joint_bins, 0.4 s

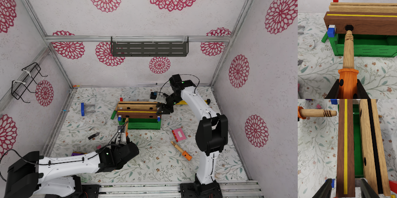R joints 14 112 104 -69 -37 -69, 377 -103 191, 3 63 -77, 100 -4 0, 48. L joints -67 78 41 -20 -51 -50, 234 79 137, 86 -3 -52, -3 -100 0, 26. Camera -117 -51 881, 64 0 -77, -1 -100 -1

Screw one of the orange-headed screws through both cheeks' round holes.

133 129 116 149 133 141 133 128 128 128 128 127 128 1
